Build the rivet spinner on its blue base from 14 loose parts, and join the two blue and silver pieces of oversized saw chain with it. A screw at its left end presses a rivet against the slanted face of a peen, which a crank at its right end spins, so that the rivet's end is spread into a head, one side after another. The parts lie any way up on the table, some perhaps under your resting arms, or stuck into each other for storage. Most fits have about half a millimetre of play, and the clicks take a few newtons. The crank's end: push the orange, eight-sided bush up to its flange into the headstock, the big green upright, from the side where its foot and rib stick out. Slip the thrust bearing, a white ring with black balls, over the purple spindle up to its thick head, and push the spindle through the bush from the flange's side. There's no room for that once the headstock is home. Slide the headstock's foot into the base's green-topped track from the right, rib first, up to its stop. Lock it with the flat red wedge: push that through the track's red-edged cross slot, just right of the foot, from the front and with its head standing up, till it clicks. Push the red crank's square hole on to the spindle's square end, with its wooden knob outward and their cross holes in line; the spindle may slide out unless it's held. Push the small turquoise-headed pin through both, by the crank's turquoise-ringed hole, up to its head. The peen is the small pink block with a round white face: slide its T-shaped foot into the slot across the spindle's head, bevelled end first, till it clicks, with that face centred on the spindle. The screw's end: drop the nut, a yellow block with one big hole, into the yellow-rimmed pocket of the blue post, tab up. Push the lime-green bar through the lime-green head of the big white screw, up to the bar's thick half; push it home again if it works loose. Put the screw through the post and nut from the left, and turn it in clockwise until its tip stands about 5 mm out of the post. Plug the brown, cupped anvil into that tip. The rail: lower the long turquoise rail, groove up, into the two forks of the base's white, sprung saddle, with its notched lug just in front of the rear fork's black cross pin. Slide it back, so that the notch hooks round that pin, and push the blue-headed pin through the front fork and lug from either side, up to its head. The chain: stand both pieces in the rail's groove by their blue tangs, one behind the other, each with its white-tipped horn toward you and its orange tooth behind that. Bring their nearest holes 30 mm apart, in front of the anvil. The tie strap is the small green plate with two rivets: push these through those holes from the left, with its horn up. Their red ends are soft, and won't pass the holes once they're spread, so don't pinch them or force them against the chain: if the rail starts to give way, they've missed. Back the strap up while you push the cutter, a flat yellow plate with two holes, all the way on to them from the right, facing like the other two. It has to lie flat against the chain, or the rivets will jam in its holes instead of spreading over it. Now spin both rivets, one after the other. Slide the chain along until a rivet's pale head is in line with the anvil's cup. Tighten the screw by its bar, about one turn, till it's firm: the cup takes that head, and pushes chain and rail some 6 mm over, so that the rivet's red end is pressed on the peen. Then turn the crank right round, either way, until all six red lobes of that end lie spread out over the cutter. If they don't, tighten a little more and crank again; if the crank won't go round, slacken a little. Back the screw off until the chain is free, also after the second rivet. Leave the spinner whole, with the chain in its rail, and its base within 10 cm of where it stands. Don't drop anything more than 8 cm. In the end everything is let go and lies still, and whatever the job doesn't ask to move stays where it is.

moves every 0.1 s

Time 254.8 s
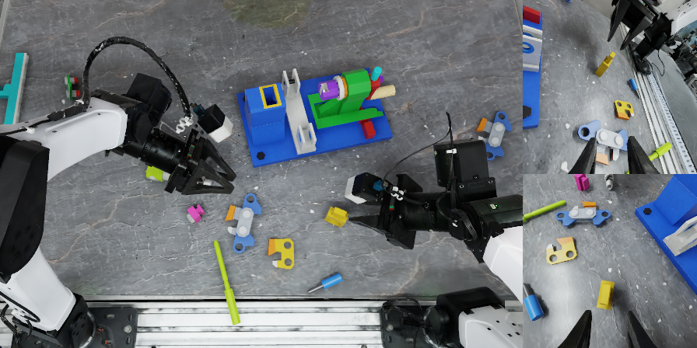C571 R532688295433571519528501596032 L482684307587537467491446416030

R489511500499513499500
R490508506500515498500
R494505511501515498500
R497504514502513499500
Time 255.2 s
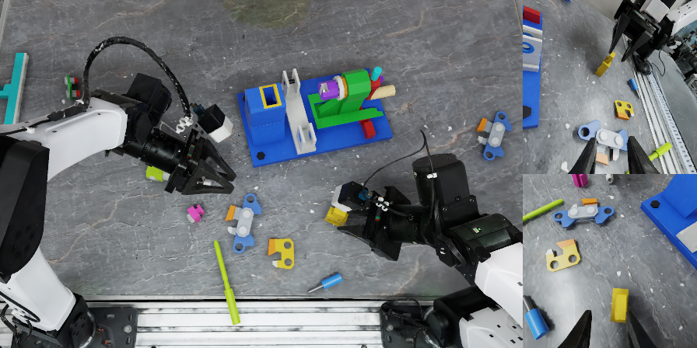C571 R528692292435573522535503594033 L482684307587537467491446416030

R497503514502510499500
R496503513503507499500
R495503512503505499500
R496503510502504499500
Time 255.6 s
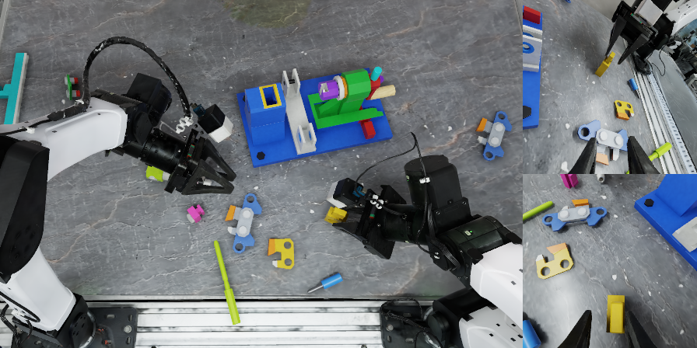C571 R527694294436572525538503592033 L482684307587537467491446416030

R497503509502504499500
R496502509503503499500
R497501508503503499485
R499500507502503499485
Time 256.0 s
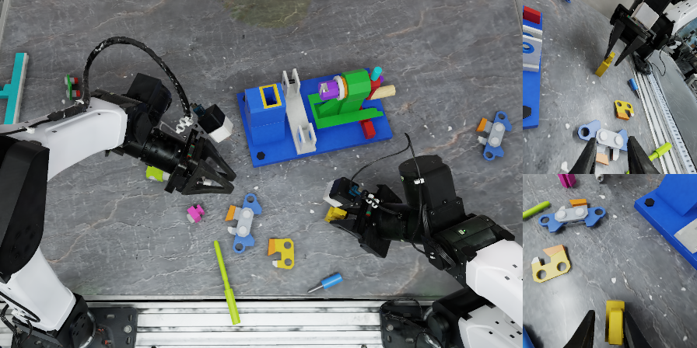C571 R525695295436572525539503592023 L482684307587537467491446416030

R500499507502503499491
R501499506502503498500
R501499506502503498500
R501499506502503498500
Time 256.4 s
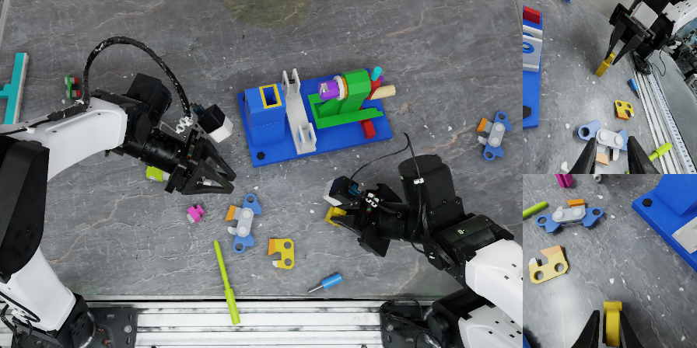C571 R526695295436573526540502592018 L482684307587537467491446416030

R500498505502502499491
R500498503501502499491
R500498502
R500499501
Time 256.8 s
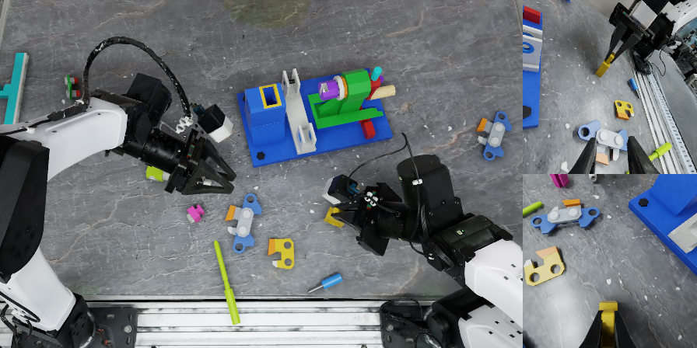C571 R526695296437573528541501591010 L482684307587537467491446416030

hold
hold
R500499501501500500491
R500499501501500500491
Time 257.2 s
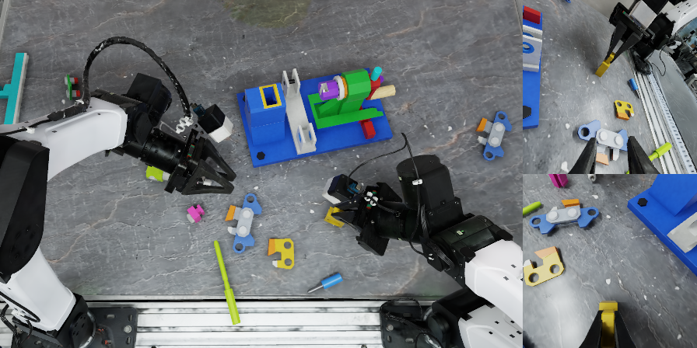C571 R526695296438573528542501591010 L482684307587537467491446416030

R500499501500499500491
hold
hold
hold
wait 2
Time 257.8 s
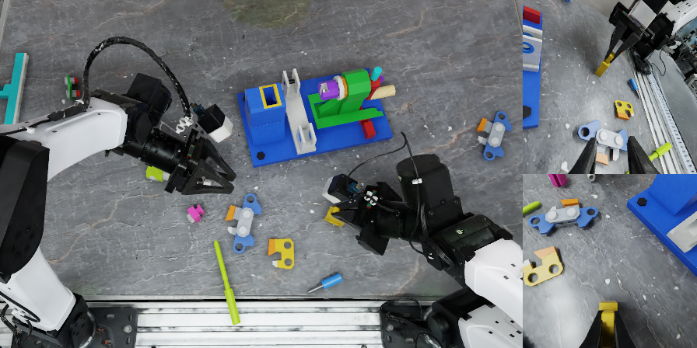C571 R526695296438573528542501591010 L482684307587537467491446416030

hold
R499499499
R499499499
R499499499
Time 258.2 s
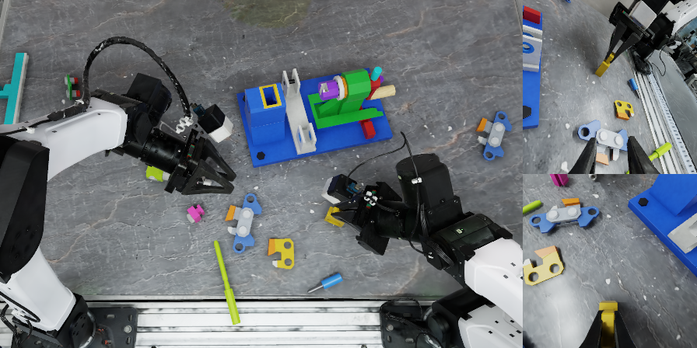C571 R526695296438573527541501591010 L482684307587537467491446416030

hold
hold
hold
hold
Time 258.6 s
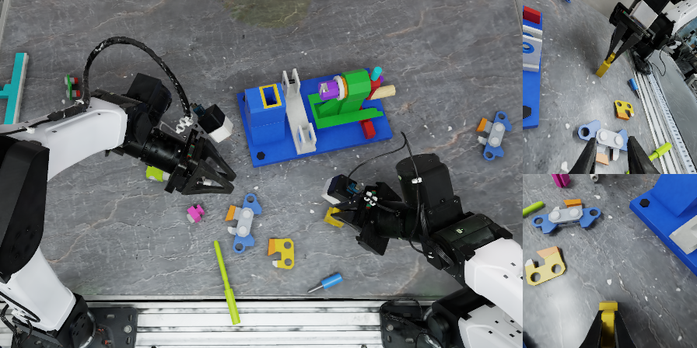C571 R525695296437573527540501591010 L482684307587537467491446416030

hold
R499485502 L491500488
R498470503 L482500476
R498468503 L481500473
R494470509500507500491 L478495472
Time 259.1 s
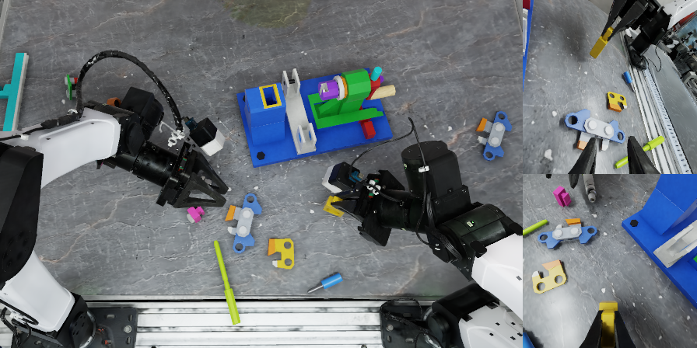C571 R524685299436571530541499591010 L478686302587537466491444417030

R491479513497513500491 L478494472
R490484517497516499491 L478495471
R488481525498520499491 L477496468
R488479531499523499491 L477496467
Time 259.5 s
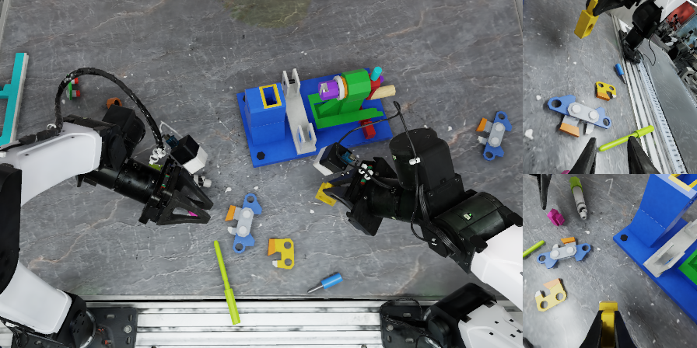C571 R519679303440572534550501587010 L472685294587537467491446416030

R488478534500523500491 L478497467
R488476537501524500491 L485496476
R488475538502525500491 L492496485
R487475535502524500491 L496497491
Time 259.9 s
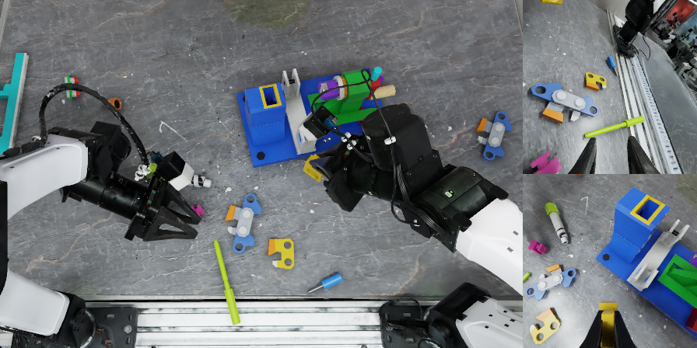C571 R513671313447573544564501577010 L468685289587537467491447416030

R488474535502524501491 L497497493
R489475535502525501491 L497497494
R491478533501524500491 L498497495
R490479533501524500491 L499498496
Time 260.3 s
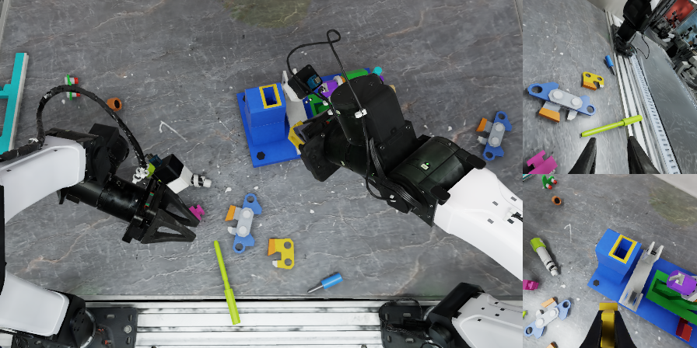C571 R507663323455571553577501564010 L467684288587537467490447416030

R490479534501525499491 L499500498
R492483530501523499491
R490488532501525499491
R491493531501525499491
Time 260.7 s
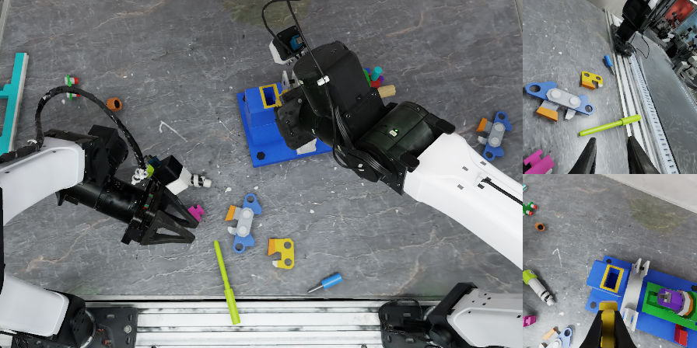C571 R501657333465571561587501549010 L467684287587537467490447416030

R493497527501523499491
R496501524502521499491
R498502520502520499491
R497502520503518499491
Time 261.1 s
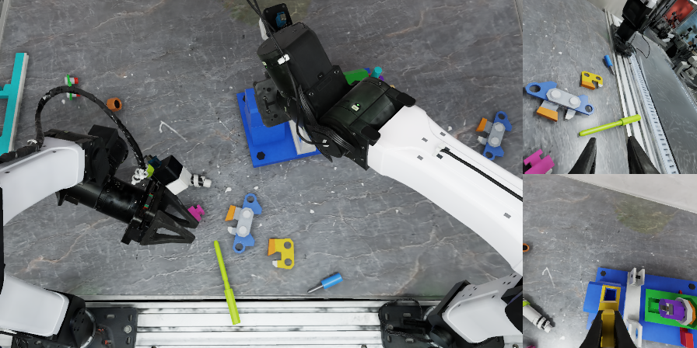C571 R497657341475572565594502534010 L467684287587537467490447416030

R497502517503516499491
R500502512503513499491
R502504507503509499491
R503505504503507499491
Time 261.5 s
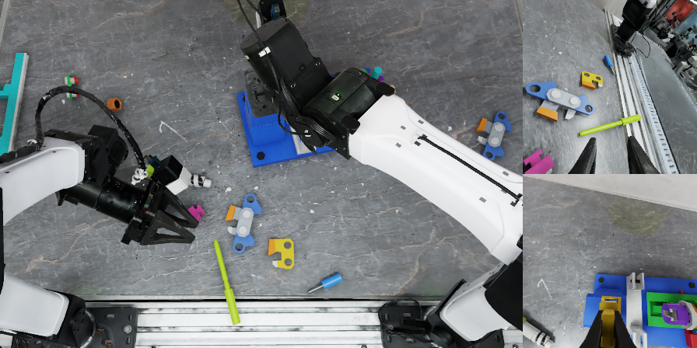C571 R496658344480572567596502526010 L467684287587537467490447416030

R503508503503506499491
R502511503503505498491
R502514503503505498491
R502514503503504498491
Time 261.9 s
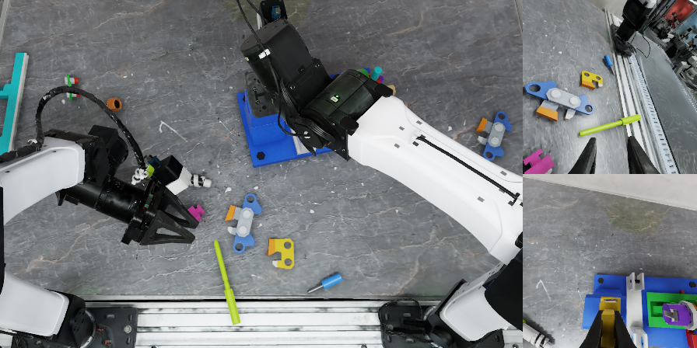C571 R496659344481572567597502526010 L467684287587537466490446416030

R501512503503504498491
R501509503503504498491
R501507503503504498491
R502506502503504498491
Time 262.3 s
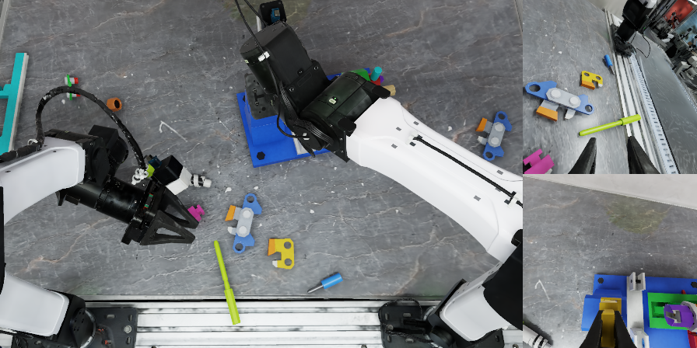C571 R496660344481572567597502526010 L467684287587537466490446416030

R502506502502504498491
R502507502502504498492
R502506501502504498491
R502504501502503499491
